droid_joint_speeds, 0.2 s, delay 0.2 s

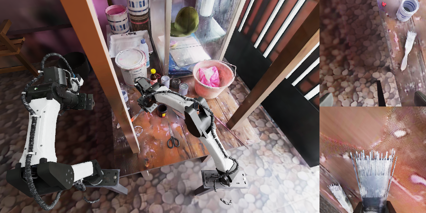R joints 46 137 120 -50 -4 85, 376 100 53, 21 31 -93, -58 -73 -37, 24. L joints 13 71 79 -71 5 12, 273 358 246, 46 3 -89, 1 -100 -2, 93. Camera -129 -5 826, 56 1 -83, 1 -100 -1

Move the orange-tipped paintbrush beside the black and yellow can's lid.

[0.00, -0.01, -0.03, 0.02, -0.01, -0.02, 0.81, 0.00, 0.00, 0.00, 0.00, 0.00, 0.00, 0.00]
